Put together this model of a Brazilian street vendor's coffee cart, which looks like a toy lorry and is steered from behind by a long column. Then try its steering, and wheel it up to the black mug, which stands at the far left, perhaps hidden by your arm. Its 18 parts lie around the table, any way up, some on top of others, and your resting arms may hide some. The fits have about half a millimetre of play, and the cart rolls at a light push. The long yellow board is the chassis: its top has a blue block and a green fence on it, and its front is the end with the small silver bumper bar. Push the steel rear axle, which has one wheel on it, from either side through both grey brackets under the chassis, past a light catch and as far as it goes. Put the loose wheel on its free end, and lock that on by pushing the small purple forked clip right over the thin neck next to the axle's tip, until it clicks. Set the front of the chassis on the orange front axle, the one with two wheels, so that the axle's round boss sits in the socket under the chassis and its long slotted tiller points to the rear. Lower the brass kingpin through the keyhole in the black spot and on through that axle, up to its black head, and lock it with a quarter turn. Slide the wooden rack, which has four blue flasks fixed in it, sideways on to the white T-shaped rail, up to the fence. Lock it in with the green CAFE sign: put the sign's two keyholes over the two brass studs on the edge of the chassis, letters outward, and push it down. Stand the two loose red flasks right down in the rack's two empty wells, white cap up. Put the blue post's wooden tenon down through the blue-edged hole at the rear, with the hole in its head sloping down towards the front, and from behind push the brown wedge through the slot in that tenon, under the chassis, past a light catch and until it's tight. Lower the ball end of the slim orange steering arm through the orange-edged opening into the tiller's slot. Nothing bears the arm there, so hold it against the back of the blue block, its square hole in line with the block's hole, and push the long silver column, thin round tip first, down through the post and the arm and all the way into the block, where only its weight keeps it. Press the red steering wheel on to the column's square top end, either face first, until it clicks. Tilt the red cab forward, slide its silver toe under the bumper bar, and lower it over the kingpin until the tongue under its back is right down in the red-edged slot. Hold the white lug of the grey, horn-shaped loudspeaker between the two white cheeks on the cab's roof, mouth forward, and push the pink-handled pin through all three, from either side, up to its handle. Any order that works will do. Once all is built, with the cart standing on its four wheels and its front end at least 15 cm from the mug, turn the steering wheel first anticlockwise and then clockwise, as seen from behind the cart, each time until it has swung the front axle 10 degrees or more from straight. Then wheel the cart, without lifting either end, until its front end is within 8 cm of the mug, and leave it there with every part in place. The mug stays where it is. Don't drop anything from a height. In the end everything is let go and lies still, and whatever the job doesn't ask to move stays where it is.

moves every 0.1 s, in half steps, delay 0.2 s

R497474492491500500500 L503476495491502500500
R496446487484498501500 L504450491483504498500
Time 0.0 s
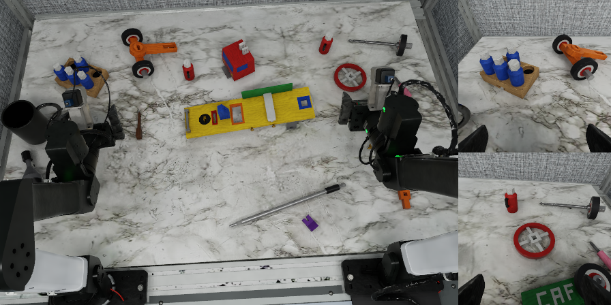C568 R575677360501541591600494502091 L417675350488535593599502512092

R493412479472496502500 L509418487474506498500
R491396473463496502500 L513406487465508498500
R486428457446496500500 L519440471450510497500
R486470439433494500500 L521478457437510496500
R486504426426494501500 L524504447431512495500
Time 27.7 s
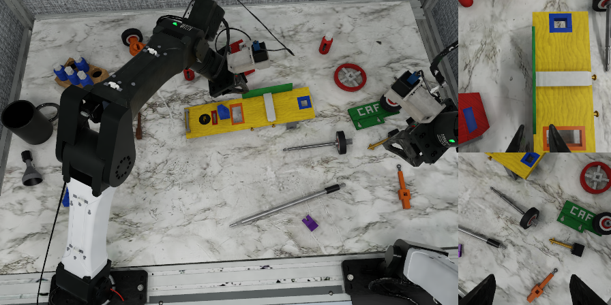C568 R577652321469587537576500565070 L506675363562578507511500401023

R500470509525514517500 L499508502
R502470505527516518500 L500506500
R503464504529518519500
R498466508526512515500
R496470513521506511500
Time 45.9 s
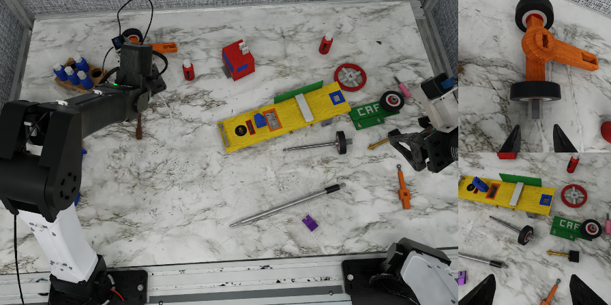C568 R578646321464575556584501554071 L441687380487570570592482535031

L496512513
L496512513
L495512515
L494514517
L493514514
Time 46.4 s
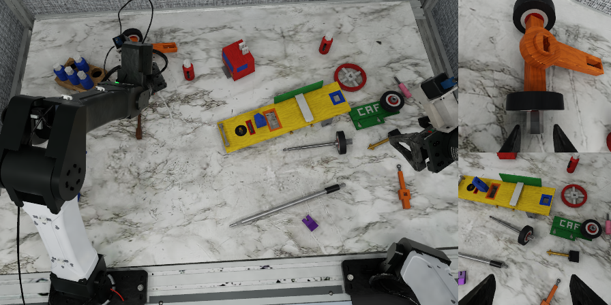C568 R578646321464575556584501554071 L441689383487570571592481535031

L495512511
L496508507
L497506505
L496504504
L496506504
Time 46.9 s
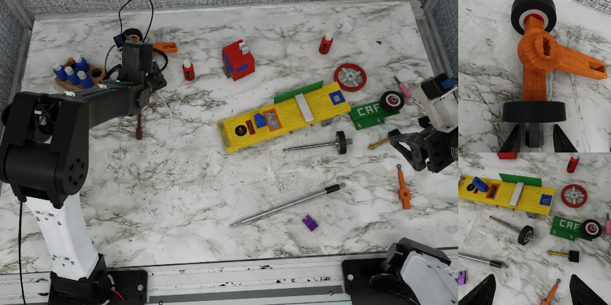C568 R578646321464575556584501554071 L441690384487570571592481535031

L496506503
L496506503
L497504501
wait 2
L500500500500498500469
L501502498500498500469
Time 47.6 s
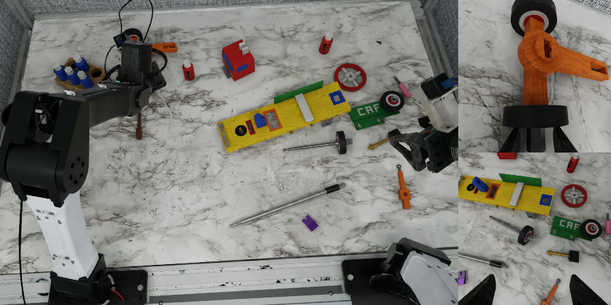C568 R578646321464575556584501554071 L440691385487569571592481534031

L501502498500498500486
L498500499500498500485
L499502497500498500485
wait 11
L500474500
L500446500
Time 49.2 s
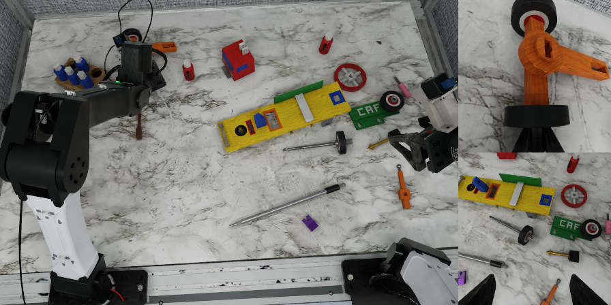C568 R578646321464575556584501554071 L440691385487569571592481535016

L505418489502504501490
L513390478504506500490
L527386460507510499490
L540394446512516499490
L548418430509518500490
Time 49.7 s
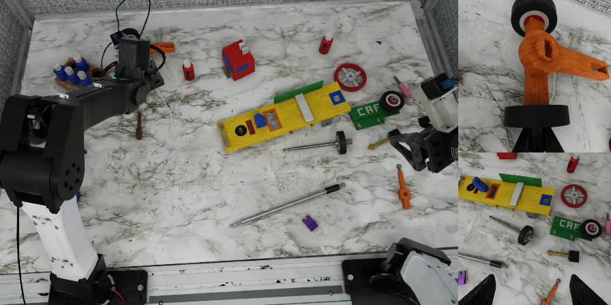C568 R578646321464575556584501554071 L440683382487570570592482535016

L545446422504520500490
L541456422504520500490
L537458429507520499490
L539464430510522498490
L539470430510522498490
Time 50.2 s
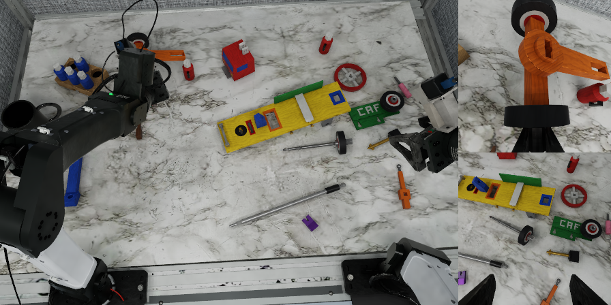C568 R578646321464575556584501554071 L448677365493570571595483526016

L540474433511522496490
L537480438512522495490
L536484442513522496490
L531488446513522496490
L529482465513518496490
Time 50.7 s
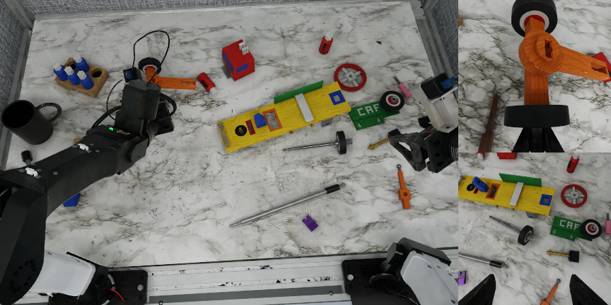C568 R578646321464575556584501554071 L452681348501572570597484516016

L525482481514514494490
L524484492514512494490
L521488493513512493490
L521488495510510494490
L520482501513510493490
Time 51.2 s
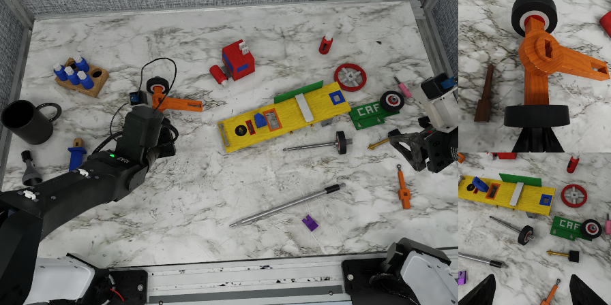C568 R578646321464575556584501554071 L454686340504572569598485510016

L521478504513510493490
L521480504513510493490
L521480504512508495490
L521480504510508494490
L518480504510508494490
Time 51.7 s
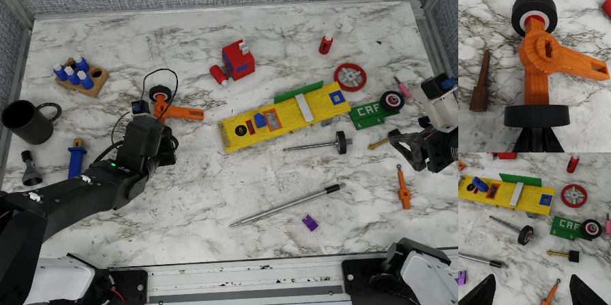C568 R578646321464575556584501554071 L455689337507572569598484507016

L515480505509506496490
L514480507509506496490
L514478507509506496490
L513478509509506496490
L513478509509506496490
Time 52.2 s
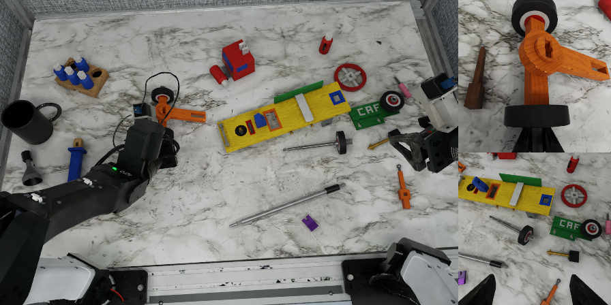C568 R578646321464575556584501554071 L455690336508572569598484506016

L513478509507506495490
L512478508506506496490
L510480507506504496490
L508484506505502498490
L506490505
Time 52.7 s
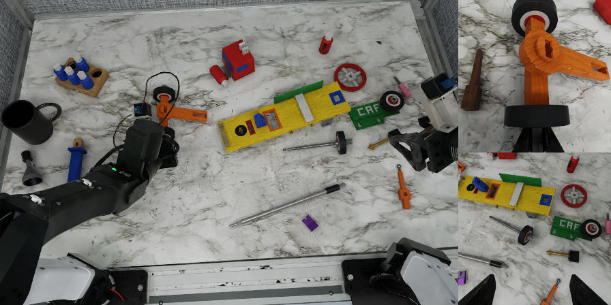C568 R578646321464575556584501554071 L456688336510570570598482504016

L503494504
L500496504
L500496504
L500496504
L500496504
L500496504
L500496504
L500496504
hold
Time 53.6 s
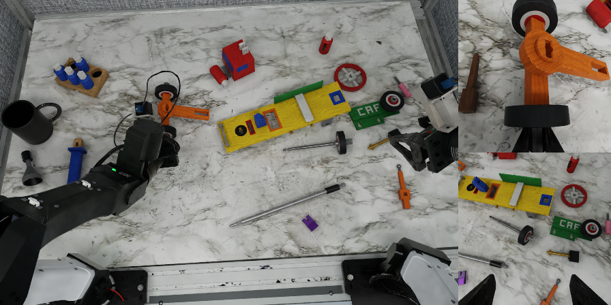C568 R578646321464575556584501554071 L457687337511569571598482503016

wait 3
L498506499
L498512499
L498518499
L498524499
L498532495
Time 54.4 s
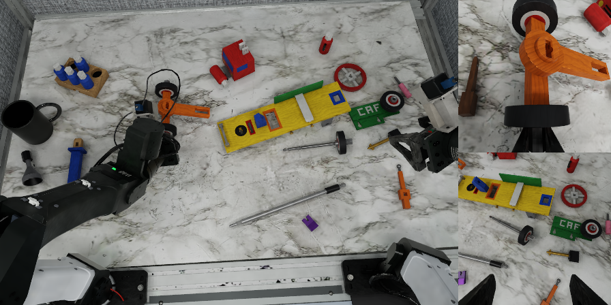C568 R578646321464575556584501554071 L458687338511568572598481503016

L496536491
L494532490
L493530487
L492528485
L492526485
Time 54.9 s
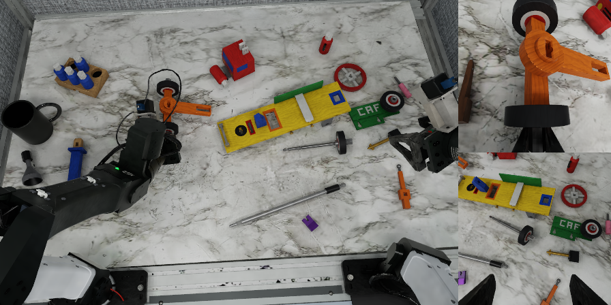C568 R578646321464575556584501554071 L458688339512567573598480502016

L493528483495500502490
L491528482494500504490
L492526485494500504490
L496514491
L499504497
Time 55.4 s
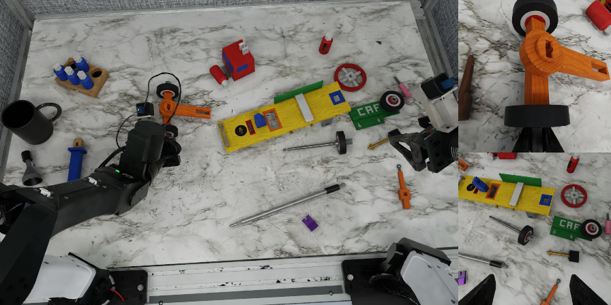C568 R578646321464575556584501554071 L457691337511568572598481503016

hold
hold
L498502499500500500514
L500502500500500500506
L500502500
L500504496
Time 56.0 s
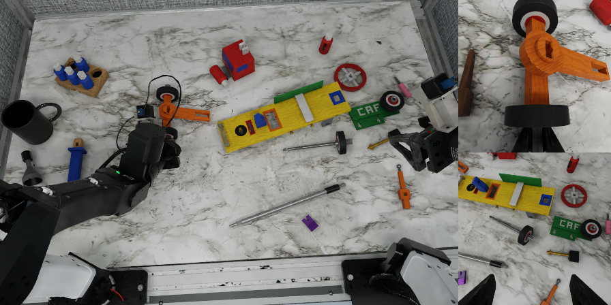C568 R578646321464575556584501554071 L457691338511568572598481503020

L498506495
L498506495
L498506495
L495490478
L493472461
L494452445
L494440441497502501500
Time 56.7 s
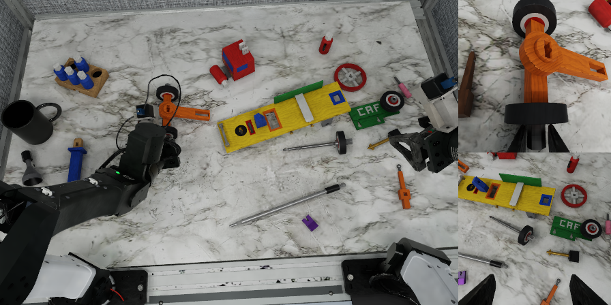C568 R578646321464575556584501554071 L457689336511568572598482503022

L513446460492514507500
L530458479487526513500
L555460505484538519500
L572450520487546518500
L579458526487552518500
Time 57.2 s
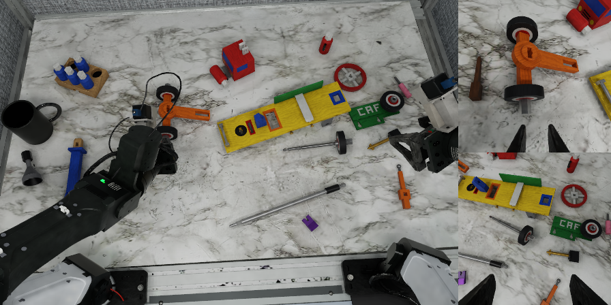C568 R578646321464575556584501554071 L461676332516568572599484493022

L580466524487552518500
L559480512488542514500
L564482512488544514500
L568478516489546513500
L559480516491538509500
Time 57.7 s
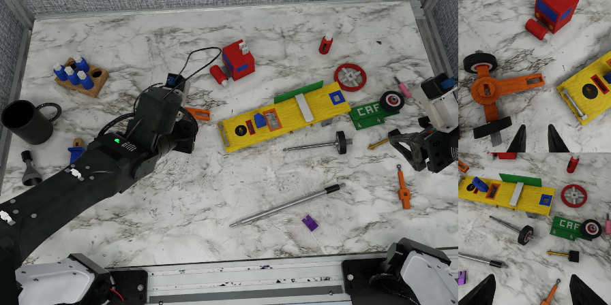C568 R578646321464575556584501554071 L474669339526573563595493469022

L565478517494542508500
L570482517494546508500
L562486515495540506500
L567486518495542506500
L572488516495546506500
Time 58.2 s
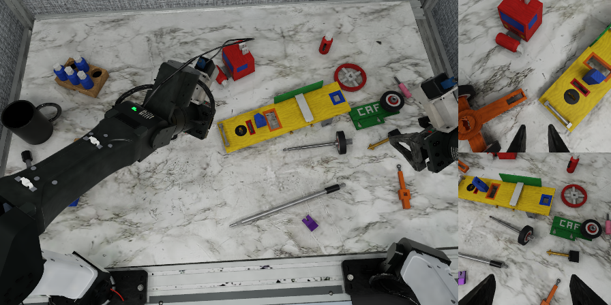C568 R578646321464575556584501554071 L486665346534577554586498448022

L564488514494540504500
L569494514495544502500
L572498513494546504500
L563498513495540502500
L568504512497542501500
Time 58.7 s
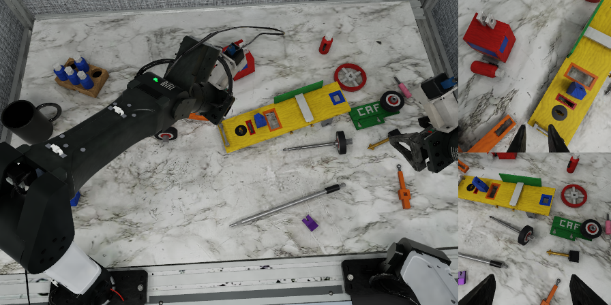C568 R578646321464575556584501554071 L497664352542579544572501431022

L573508510496548500500
L565506508496540498500
L572514509496544498500
L566520502496544498500
L568516507497542496500
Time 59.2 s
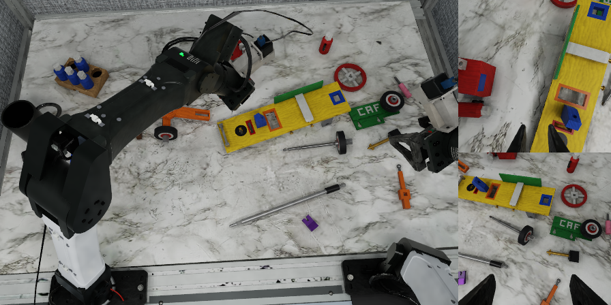C568 R578646321464575556584501554071 L508667358549580534555502417022

L558522500496534496500
L548522493496528496500
L542518492496524496500
L539514493496520496500
L534510495496518494500
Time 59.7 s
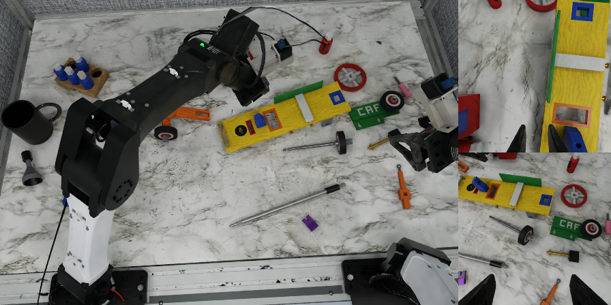C568 R578646321464575556584501554071 L517672361554580526540503408022

L530508493496516494500
L529506492496514494500
L530506495496514494500
L530506495496514494500
L528504494496512496500
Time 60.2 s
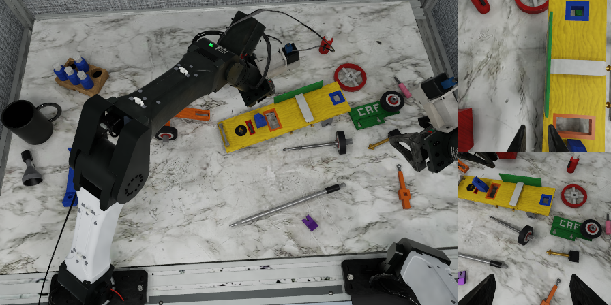C568 R578646321464575556584501554071 L521675362556580523535503406022

L521502490494510495500
L517498488494508495500
L513498487494508495500
L513498488494508495500
L513498488494506495500
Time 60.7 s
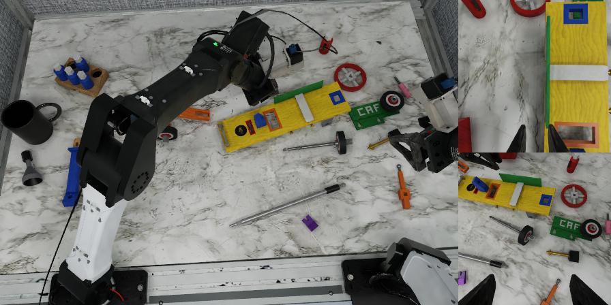C568 R578646321464575556584501554071 L523676363556580522532504405022

L512498490496506496500
L506500492
L504500496
hold
hold
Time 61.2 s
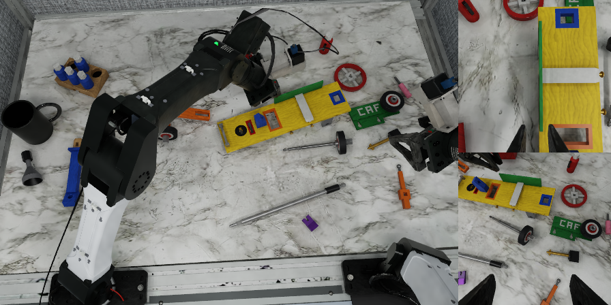C568 R578646321464575556584501554071 L524675361559579518529501404022

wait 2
L511514501
L521524504
L521524504
L522524509
L518516513
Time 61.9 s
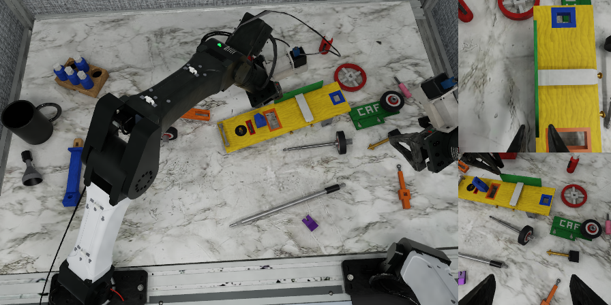C568 R578646321464575556584501554071 L526679360559579516528499404022

L518510518505496498500
L516510517505494498500
L511506514504494500500
L509506513504494500500
L510506516504494500500
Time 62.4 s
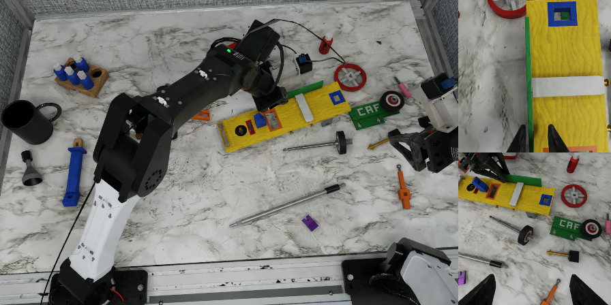C568 R578646321464575556584501554071 L530683360559579515526499404022

L510510516504494500500
L510512516504494500500
L506508514504494500500
L502502514504494500500
L501496516504494500500
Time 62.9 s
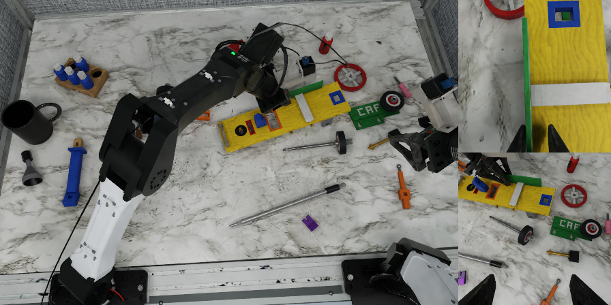C568 R578646321464575556584501554071 L531685361559579516526499404022

L501494516504494500500
L499496515504494500500
L496500512504494502500
L496502507502494501500
L497502505
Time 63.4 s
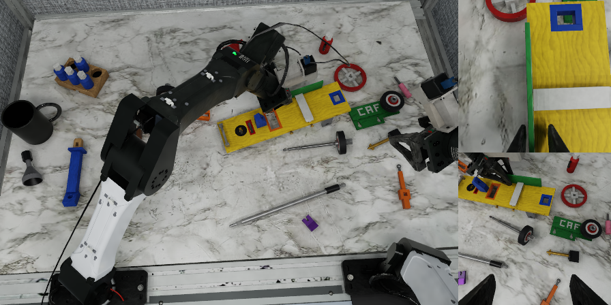C568 R578646321464575556584501554071 L532684362559579517527501404022

L498502504
hold
L498504499
L499504497
L499504497
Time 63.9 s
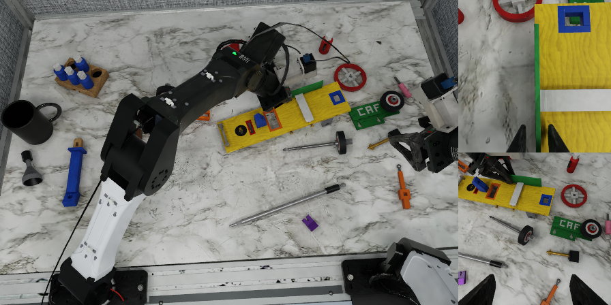C568 R578646321464575556584501554071 L532684363559579519529502404022

L497504496
L497504496
L497504496
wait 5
L502496501
L502496501
L502496501
L502496501
L502496501501500498479
L502496501501500498479
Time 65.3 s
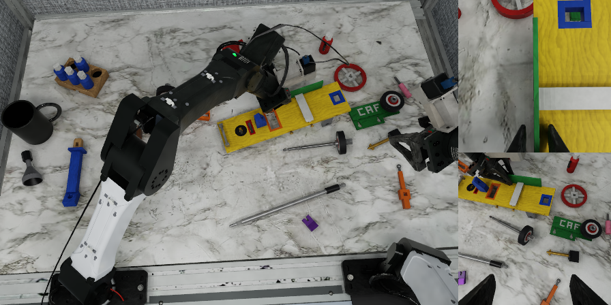C568 R578646321464575556584501554071 L531685362558579519529501404022

L500496500501500498492
hold
hold
hold
hold
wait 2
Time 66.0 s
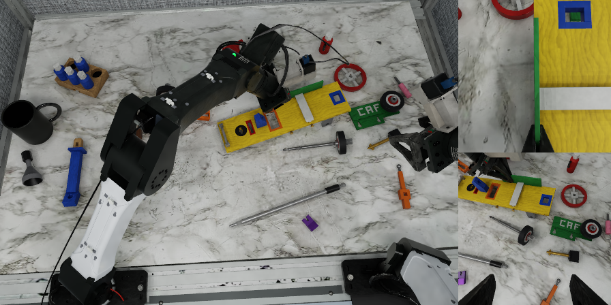C568 R578646321464575556584501554071 L532685362558579519529501404004

hold
R483496503498492508500 L500472500
R466494505495484515500 L500448500
R445488511492474525500 L496422496500494500497
R427482513491466531500 L493396492500488500497
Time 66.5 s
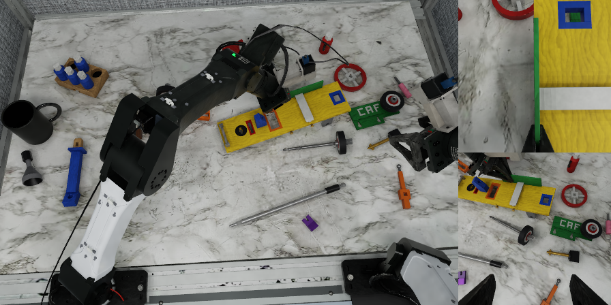C568 R577647321462575554584503555071 L531685362558579518529501404004

R420480514488462537500 L487388482500474500497
R419478511489460539500 L482382473497464501497
R421482514488458538500 L477390466497456501497
R424486514488456538500 L470414462494450504497
R429494521488454538500 L459444462490446506497
